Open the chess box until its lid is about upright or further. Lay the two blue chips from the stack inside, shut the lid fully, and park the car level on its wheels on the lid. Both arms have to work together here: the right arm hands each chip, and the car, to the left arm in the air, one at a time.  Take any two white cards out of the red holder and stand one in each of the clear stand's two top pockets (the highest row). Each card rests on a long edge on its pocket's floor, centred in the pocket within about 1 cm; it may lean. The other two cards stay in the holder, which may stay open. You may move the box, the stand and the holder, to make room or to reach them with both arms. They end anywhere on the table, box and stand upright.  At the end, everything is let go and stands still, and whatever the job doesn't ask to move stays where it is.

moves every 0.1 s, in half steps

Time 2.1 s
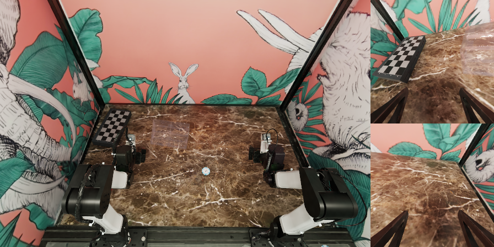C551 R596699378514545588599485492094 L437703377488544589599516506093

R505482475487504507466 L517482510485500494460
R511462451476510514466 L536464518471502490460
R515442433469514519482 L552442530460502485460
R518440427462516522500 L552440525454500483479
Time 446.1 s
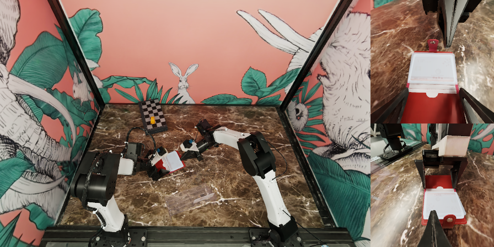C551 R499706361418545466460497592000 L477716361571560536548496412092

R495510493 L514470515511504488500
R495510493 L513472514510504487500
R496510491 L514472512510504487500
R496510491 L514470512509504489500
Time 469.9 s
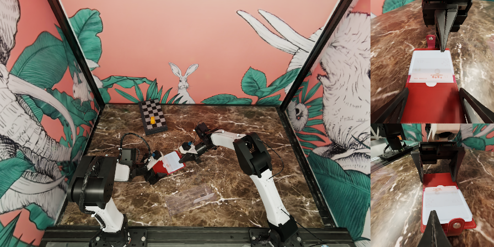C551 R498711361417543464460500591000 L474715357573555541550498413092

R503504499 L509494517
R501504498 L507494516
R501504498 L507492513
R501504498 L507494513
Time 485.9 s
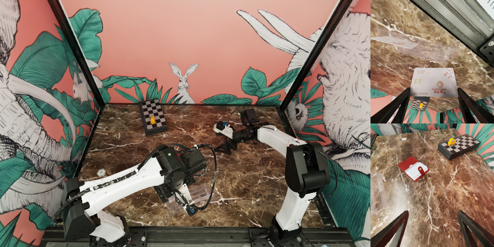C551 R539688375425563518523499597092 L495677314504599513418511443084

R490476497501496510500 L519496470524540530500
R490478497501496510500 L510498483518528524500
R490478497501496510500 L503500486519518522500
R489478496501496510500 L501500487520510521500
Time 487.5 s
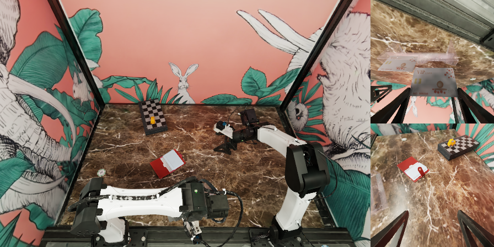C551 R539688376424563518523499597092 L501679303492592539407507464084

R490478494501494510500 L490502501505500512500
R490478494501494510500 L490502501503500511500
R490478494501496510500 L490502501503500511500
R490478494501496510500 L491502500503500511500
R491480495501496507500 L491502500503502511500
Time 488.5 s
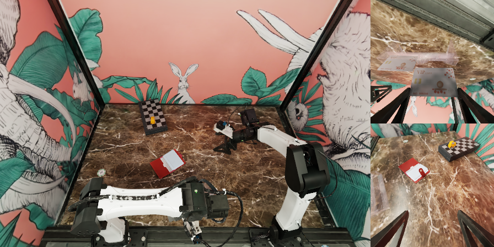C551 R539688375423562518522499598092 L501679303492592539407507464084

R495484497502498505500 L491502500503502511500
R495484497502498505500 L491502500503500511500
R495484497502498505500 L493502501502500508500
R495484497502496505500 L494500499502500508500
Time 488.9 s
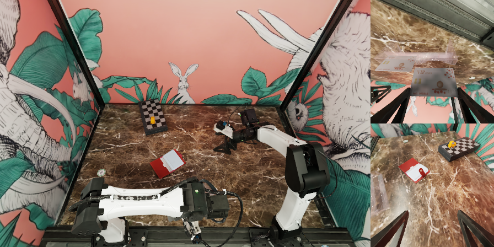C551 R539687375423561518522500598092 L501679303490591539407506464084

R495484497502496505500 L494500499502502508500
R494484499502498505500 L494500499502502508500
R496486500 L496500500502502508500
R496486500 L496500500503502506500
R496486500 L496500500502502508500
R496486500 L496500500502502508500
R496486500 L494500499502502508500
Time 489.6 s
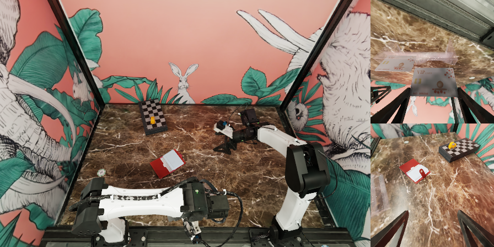C551 R539687375422561517521500598092 L501679303490591540407506464084

R496488500 L496500500503502506500
R497490501 L496500500503502506500
R499494502 L496500500502502508500
R499496502 L495500497501502507500
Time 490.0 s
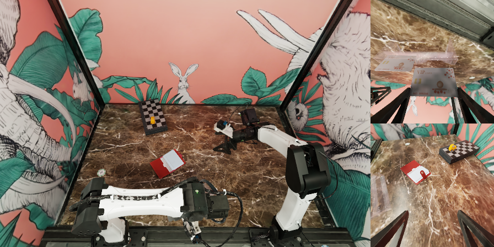C551 R538686375422560517521500598092 L501679303490591540407506464084

R499496502 L495500497501502507500
R499496502 L495500497501502507500
L495500497501502507500
L495500497501500507500
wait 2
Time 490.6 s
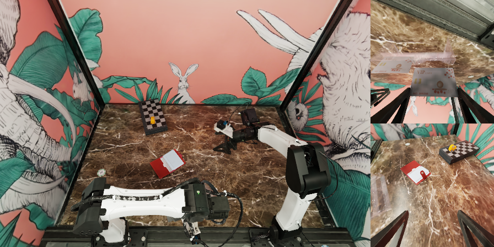C551 R538686375422560517521500598092 L500679303488591540407503464084

hold
L502496501
L502496501
hold
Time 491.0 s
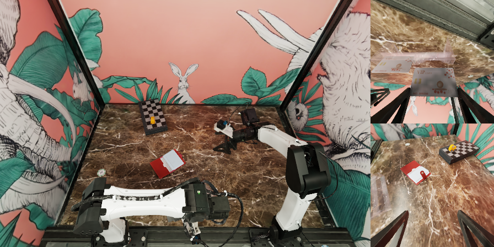C551 R538686375421559517521500598092 L500679303487591540407503464084

hold
hold
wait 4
L501510498504502500500
L499518497506502501500
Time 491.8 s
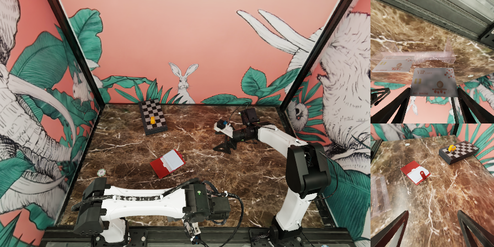C551 R538685375421559517521499598092 L500679303487590541407503464084

L498526496508500502500
L497532498508498502500
L500526500506498501500
L503524502507498499500
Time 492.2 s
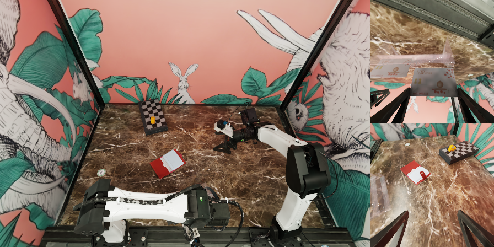C551 R538685375421559517521499598092 L500682302486589544407502465084

L503524502507500499500
L502524501506500501500
L500526500508500502500
L502526501509498500500
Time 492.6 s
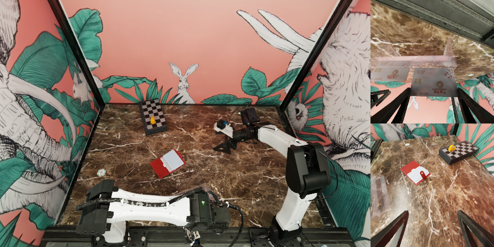C551 R538685375421559517521499598092 L500684302485587547406503465084

L499524502508498502500
L501518503
L500512504
L499510502
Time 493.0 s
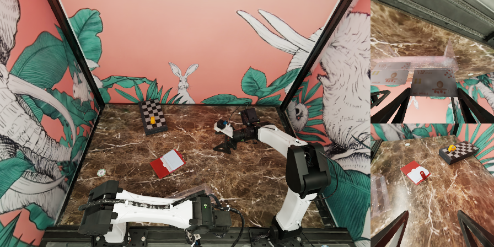C551 R538685375421559517521499598092 L500685302484586549407503464084

L499510502
L497510501
L497510501
L497510501
L497510501
L497510501
L499508502
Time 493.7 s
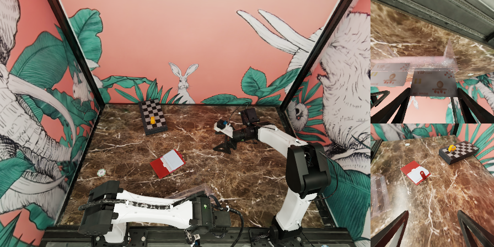C551 R538685375421559517521499598092 L500686302483586549407502464084

L502504501
hold
hold
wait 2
L498506499504500500500
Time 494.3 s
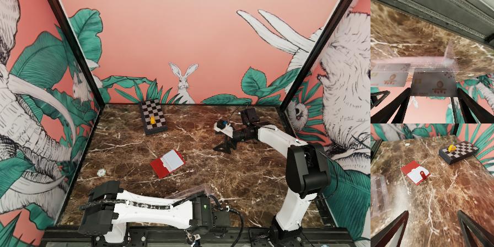C551 R538685375421559517521499598092 L500686302484586549407503464084

L499512497508500502500
L499516497510500503500
L502518497511500504500
L501518498512500502500
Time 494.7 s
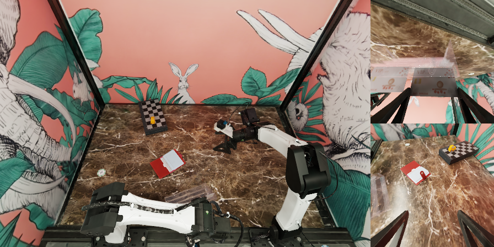C551 R538685375421559517521499598092 L500689301483583553406503465084

L501518498514498503500
L502510501511498501500
L501504503506498501500
L499504502
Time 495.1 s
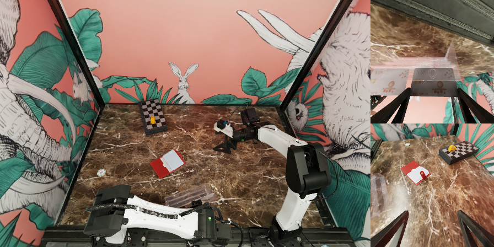C551 R538685375421559517521499598092 L500690300482580558406504466084

L499504502
L497504501
L497504501
L497504501
L497504501
L497504501
L497504501
L497504501
L498504499
L498504499
L498504499
L498504499
L498504496497500501514
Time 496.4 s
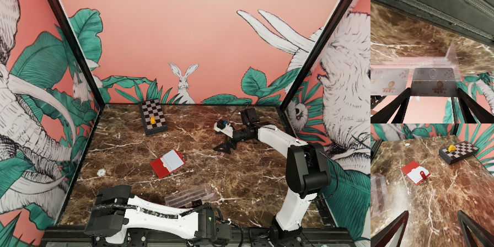C551 R538685375421559517521499598092 L500690301482579558406504465085

L498504496497500501507
L498502496
hold
L502496497
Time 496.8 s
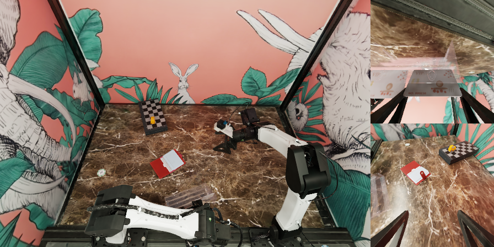C551 R538685375421559517521499598092 L500691301481579558406503465091

L500496496
L500486496
L500474496
L499462497
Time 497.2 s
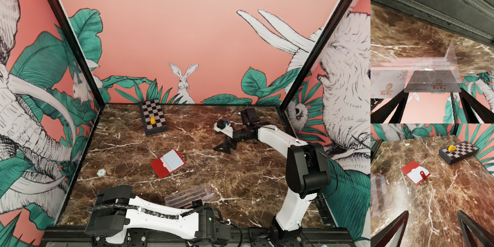C551 R538685375421559517521499598092 L500691301481579558406503465091

L499452497
L497440498487500495500
L492430498475500491500
L488420500464500487500
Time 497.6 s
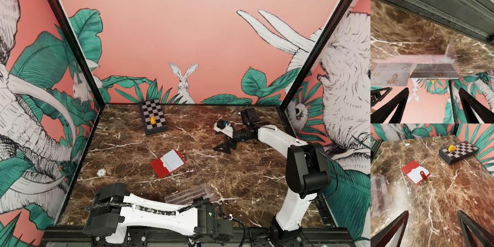C551 R538685375421559517521499598092 L501685301483583554407504464091

L486416501458502485500
L487438495466504490500
L486464488477508496500
L488482484486508501500
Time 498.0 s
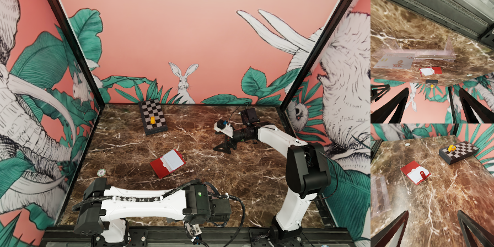C551 R538685375421559517521499598092 L500677303487589543408505462091

L493484489491506500500
L493482492494504499500
L494482494495504497500
L496482495495504497500
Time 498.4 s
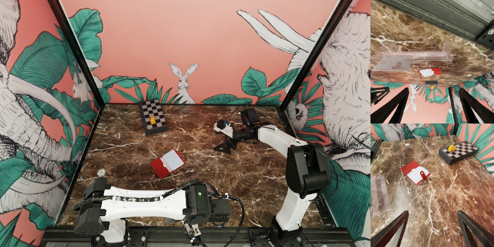C551 R538685375421559517521499598092 L500678302486590541407503463091

L496482495495504497500
L496482495496502495500
L496482495
L496482495
L496482495
L496482495
L485478506485492489500
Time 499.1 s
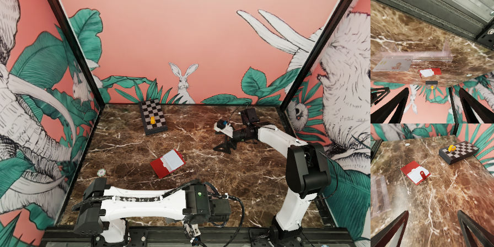C551 R538685375421559517521499598092 L499677302486591540407502463091

L477476517477482484500
L469476526470472481500
L470480524465472480500
L473484519464472478500
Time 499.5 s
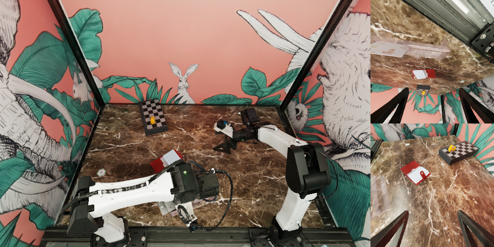C551 R538685375421559517521499598092 L494675308488596525415504447091

L475486516465472476500
L474486517470470472500
L471488518476470470500
L470492520479468468500
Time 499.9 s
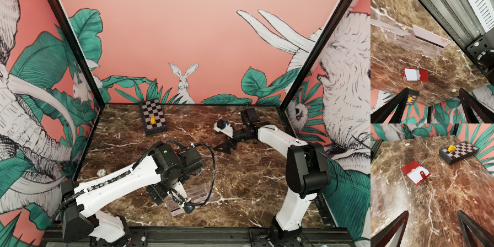C551 R538685375421559517521499598092 L487672314497599511429505430091

L472498521481468469500
L476498526484466468500
L482498529485466466500
L482498531486466464500
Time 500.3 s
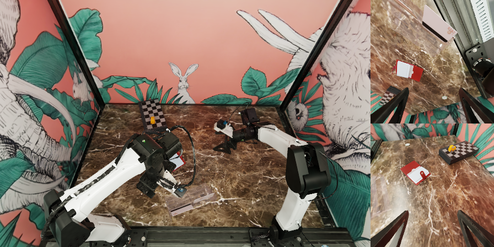C551 R538685375421559517521499598092 L480672318506600504445507417091

L482496531486466464500
L484494532486466464500
L484494532488468464500
L497496521493482471500
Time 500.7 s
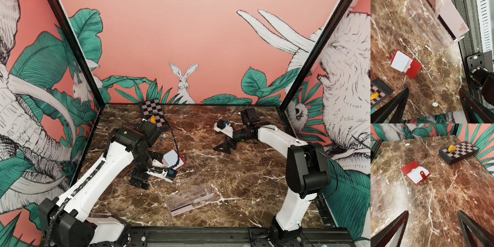C551 R538685375421559517521499598092 L472672325520598499470506405091

L498494520494484474500
L500492521494484474500
L493494524494480474500
L501496519497488480500
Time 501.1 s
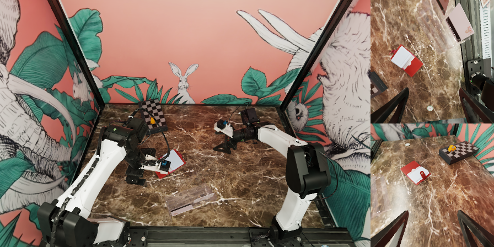C551 R538685375421559517521499598092 L468671328529596499482505402091

L506496515496492482500
L506498515496492482500
L502498517495490484500
L502498517495490484500
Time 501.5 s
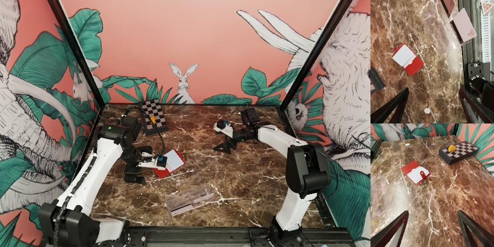C551 R538685375421559517521499598092 L467671330534594499489503401091

L502498517497490485500
L499498518497490485500
L504498514499494486500
L508498509500498488500
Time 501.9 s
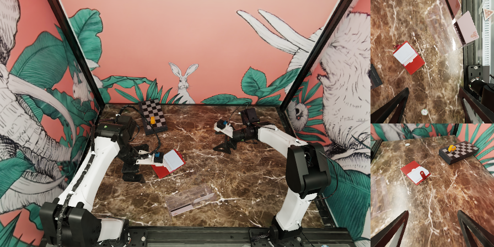C551 R538685375421559517521499598092 L465671331537593500495502400091

L512498507500502491500
L510498506500502491500
L510498506499502493500
L510498506499502493500
L509498508499502493500
